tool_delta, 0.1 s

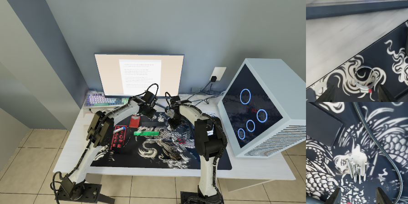R 153 796 448, -4 100 5, 84 0 54, 44. L -12 796 558, 24 89 38, 82 3 -57, 55. Camera 837, 1 77 64, 100 -1 0

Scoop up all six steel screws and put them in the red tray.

R504499515500500498500 L504510500495503504499
